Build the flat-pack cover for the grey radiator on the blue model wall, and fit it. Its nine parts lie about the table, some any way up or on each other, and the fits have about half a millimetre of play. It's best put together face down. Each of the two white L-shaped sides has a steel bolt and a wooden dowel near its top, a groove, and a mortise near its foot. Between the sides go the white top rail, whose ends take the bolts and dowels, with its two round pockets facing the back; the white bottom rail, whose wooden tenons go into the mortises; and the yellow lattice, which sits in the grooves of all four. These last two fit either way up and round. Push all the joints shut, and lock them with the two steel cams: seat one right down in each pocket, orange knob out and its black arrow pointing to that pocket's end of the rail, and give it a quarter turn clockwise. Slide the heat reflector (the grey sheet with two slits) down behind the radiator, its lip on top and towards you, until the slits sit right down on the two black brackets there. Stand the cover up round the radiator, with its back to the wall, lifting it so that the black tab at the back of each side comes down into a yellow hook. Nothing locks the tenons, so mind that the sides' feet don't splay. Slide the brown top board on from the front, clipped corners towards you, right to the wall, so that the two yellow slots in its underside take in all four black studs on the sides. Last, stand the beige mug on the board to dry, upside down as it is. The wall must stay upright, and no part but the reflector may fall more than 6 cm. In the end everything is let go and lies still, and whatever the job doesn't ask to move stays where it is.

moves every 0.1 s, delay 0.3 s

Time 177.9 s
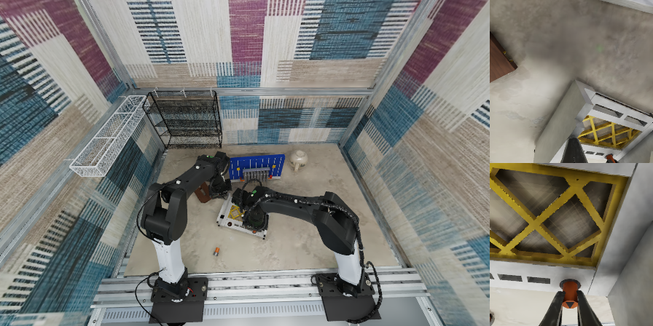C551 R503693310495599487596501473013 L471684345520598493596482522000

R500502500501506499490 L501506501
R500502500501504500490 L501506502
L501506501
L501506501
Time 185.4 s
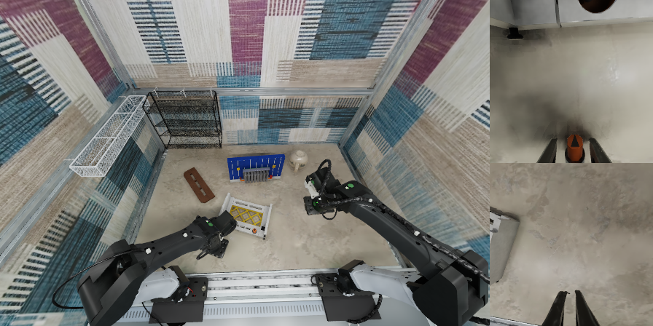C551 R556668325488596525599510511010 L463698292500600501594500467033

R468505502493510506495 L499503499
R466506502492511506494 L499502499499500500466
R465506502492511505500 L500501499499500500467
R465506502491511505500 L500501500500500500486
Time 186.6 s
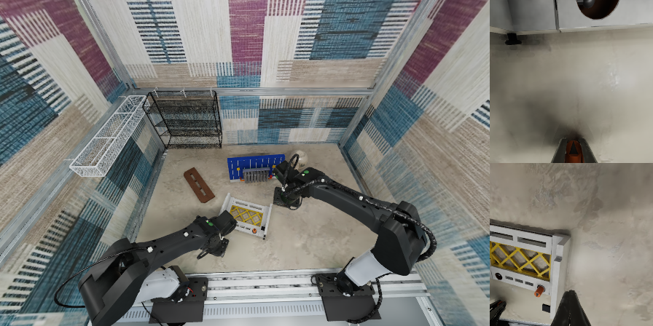C551 R526673332480597512596522481000 L463699293501600501594500467013

R496512493495504499500
R498509492496502499500 L499487501501499501490
R499509491496501499500 L497473501502498502490
R499509491496500498500 L488454510511491506490
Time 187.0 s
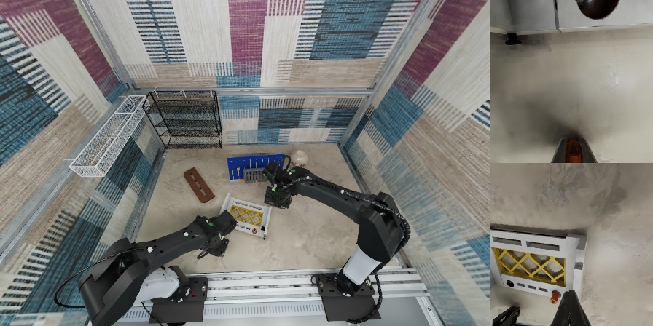C551 R521676333480598508594521474000 L463699293501600501594500467013

R500509491496500498500 L479440520520485509490
R501509491496500498500 L472445521522481512490
R502507493496500498500 L469456517520481513490
R502504495 L466467515520480514490
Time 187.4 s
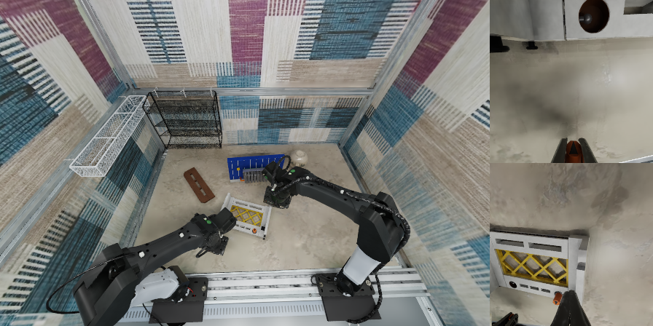C551 R520677332480598508594522473000 L463689296500600509596503472013

R502501497 L466470518522479514490
R501500498 L469473521524480512490
L473477522525481510490
L472481524526480509490
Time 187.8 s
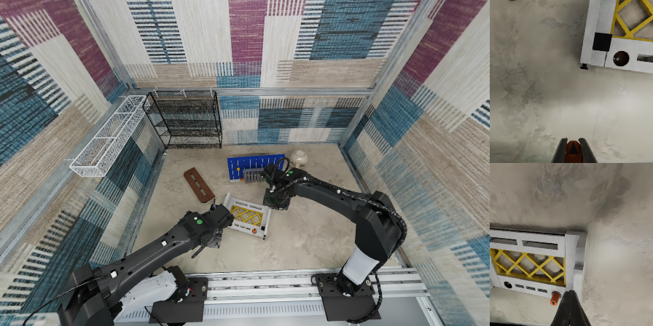C551 R520679331481598505594520472000 L455679301486596526598517491013

L471484524528479509490
L470487526530479508490
L472486527532479507490
L475485528532480506490
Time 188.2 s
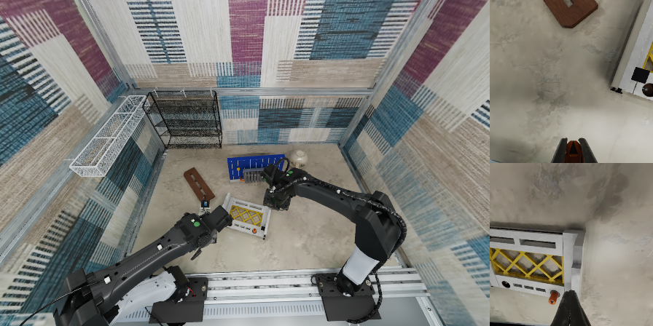C551 R521679330482598505594519472000 L449676306474589538597524509013

L477484527531481505490
L476489528532480506490
L474496528534480507490
L474503528534480506490
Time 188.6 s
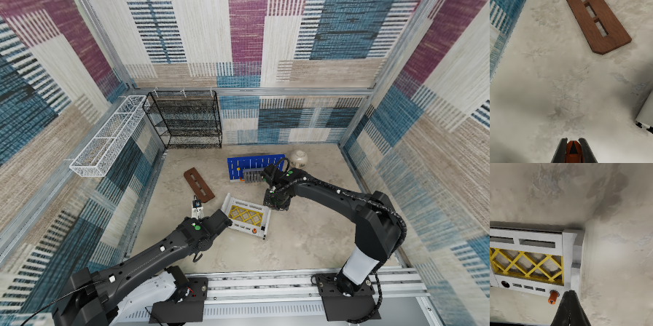C551 R521679330482598505594519472000 L442676311460576551591527531013

L477504527534482505490
L477511532539481505490
L476518536544479506490
L482519531539483504490
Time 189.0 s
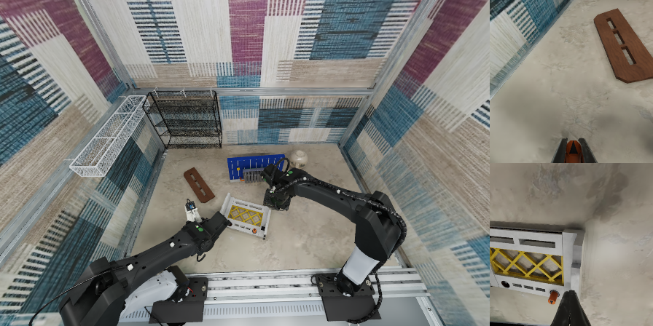C551 R521679330482598505594519472000 L434681316445561558582524552013

L493511528535488500490
L503492525531493497490
L505491517521496494490
L505492511513499494490
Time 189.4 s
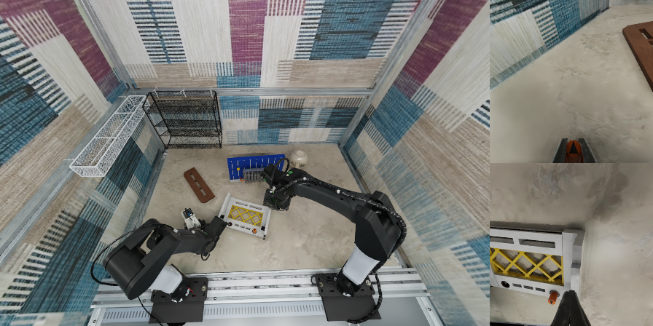C551 R521679330482598505594519472000 L424693322429537560568517571013

L502493506508499497490
L500494503505499499490
L500495502504499500490
L499495502503499501490
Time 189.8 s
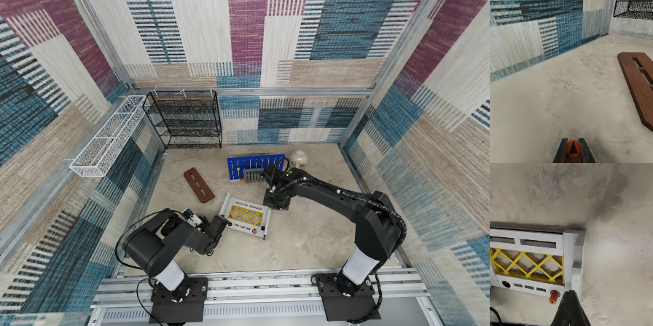C551 R520679331482598505594519472000 L426693326429532563567504574013

L499496501
L499496500
L498497499
L498497499
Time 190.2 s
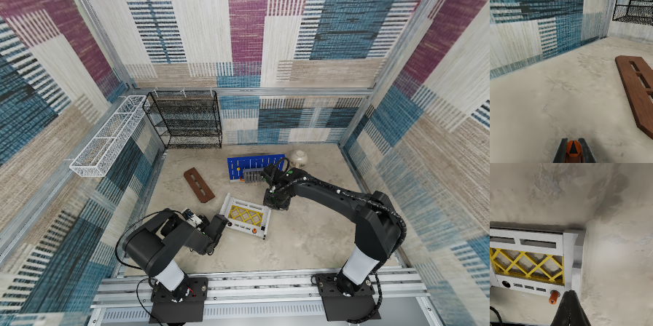C551 R520679331482598505594519472000 L426692327430531564567499574013

L499498499
hold
hold
hold
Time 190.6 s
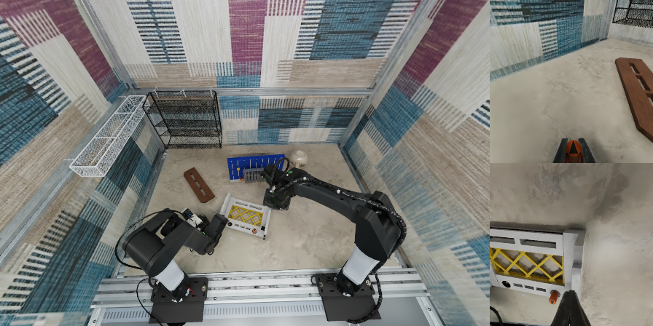C551 R520679331482598505594519472000 L426692327429530564567500574013

hold
hold
L500500499
L500502499
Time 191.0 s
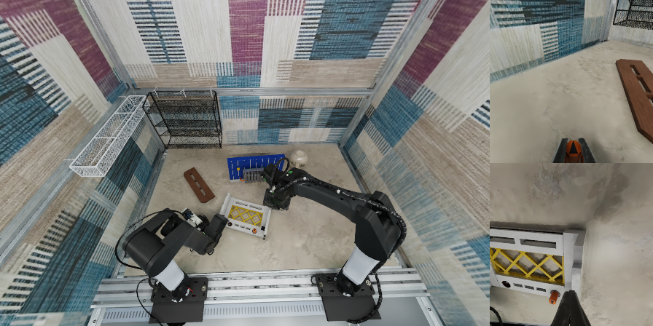C551 R520679331482598505594519472000 L426691327428529564566500575013

L500504499
L500506499
L500507500
L501505500
L501502501
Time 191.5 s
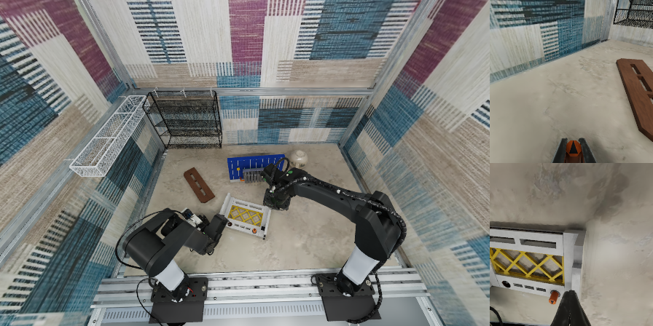C551 R520679331482598505594519472000 L425692326428529563566501575013

L501501501
hold
L501501501501500498523
L501501501501500498523
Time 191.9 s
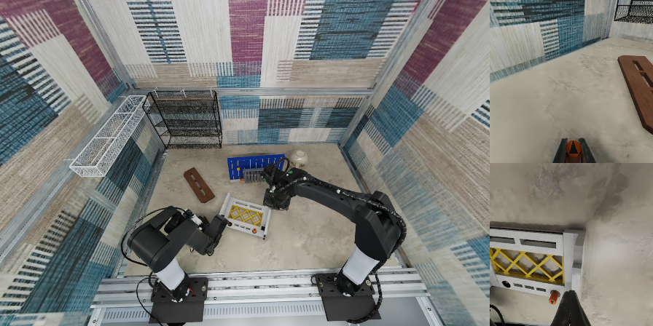C551 R520679331481598505594519472000 L425693326428529563566502575013

L501501500500500499519
hold
hold
hold
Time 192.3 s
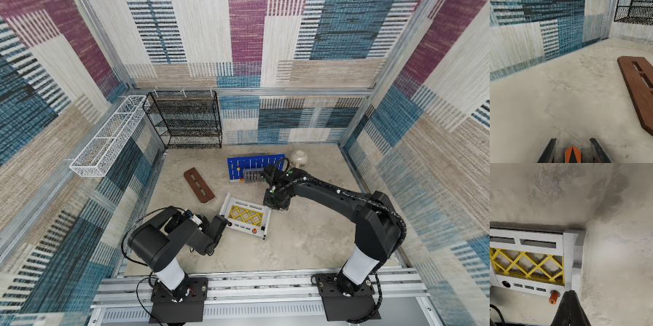C551 R520679331481598505594519472000 L425693326428529563566501575034

hold
hold
L500489500
L500477500498500500500
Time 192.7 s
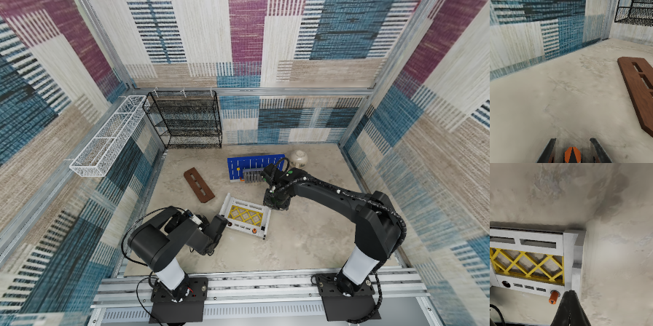C551 R520679331481598505594519472000 L425693326428529563566500575035

L501472501491502501500
L501475500483504503500
L499487496472507506500
L497496492463509509500
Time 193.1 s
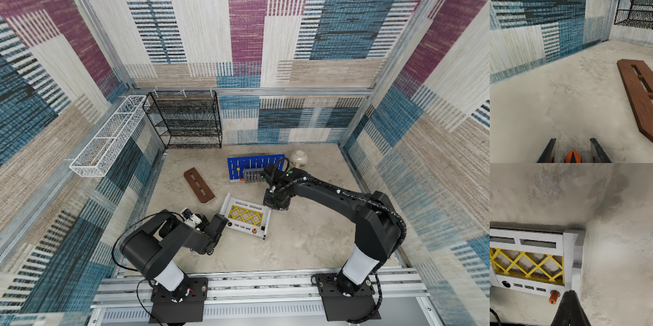C551 R520679331481598505594519472000 L426687327428529564566499575035

L496500491462509508500
L498501492465510507500
L498501492465511506500
L499499492463512504500
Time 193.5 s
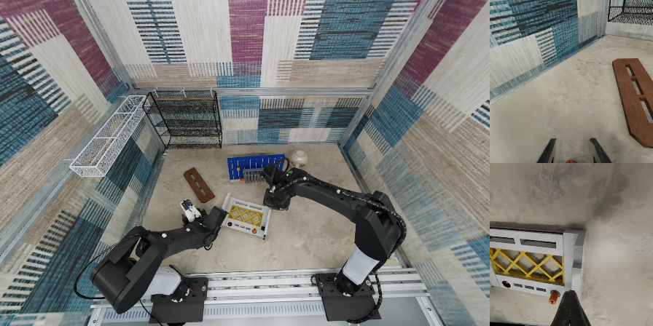C551 R520679331481598505594519472000 L426681328430540559570519569035

L500498494464513503500
L501498494466513501500
L501501492467514500500
L502502492468514499500
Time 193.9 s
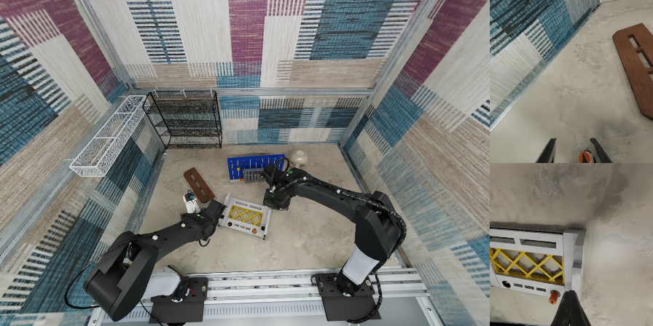C551 R520679331481598505594519472000 L426680328432554551573542554035

L503502493469516498500
L503502494468517496500
L503503494469517495500
L504503494471516495500
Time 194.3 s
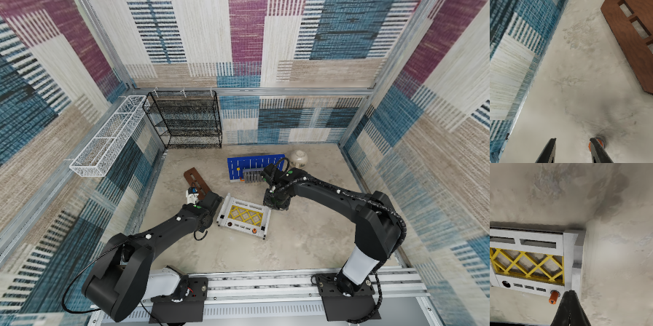C551 R520679331481598505594519472000 L426680327437566541578555531035

L506504494471517493500
L506504493471518492500
L505503494472519490500
L506503494472520489500
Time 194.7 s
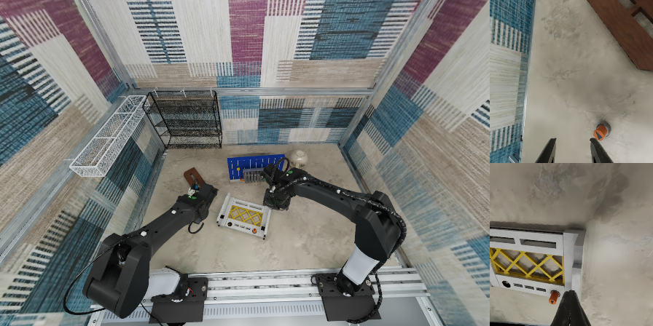C551 R520679331481598505594519472000 L426679326444578529582557505035

L506504493474520488500
L507505494477519487500
L508506493478520485500
L508506494478521483500
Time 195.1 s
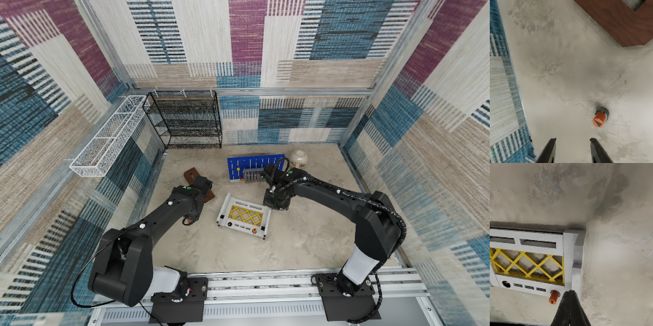C551 R520679331481598505594519472000 L426680326452586518585550482035

L509507494478521481500
L510508494480522480500
L511509494481523477500
L512509494482524475500
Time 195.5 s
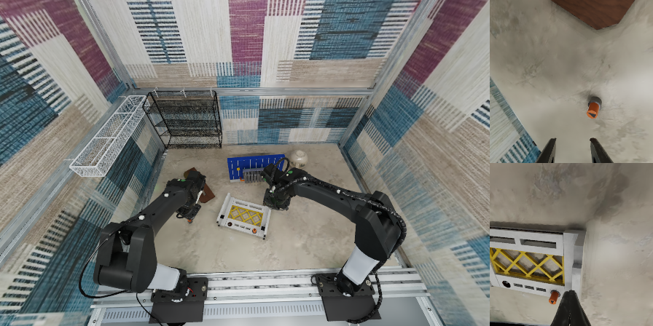C551 R520679331481598505594519472000 L426681325465593505585534460035

L511505496487519480500
L511502497492513486500
L511499496496508490500
L509498498498505493500
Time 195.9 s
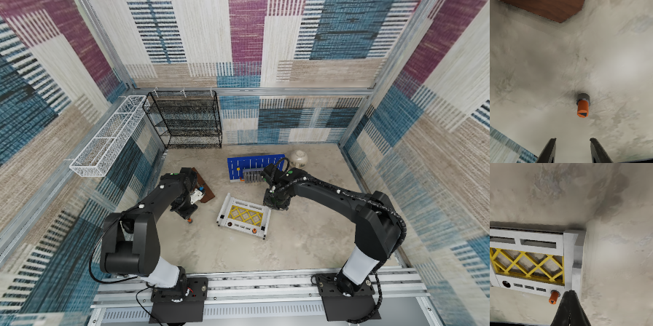C551 R520679331481598505594519472000 L426684324483598491579508439035

L507499498499503494500
L506499499499502495500
L505499499499501496500
L503499500
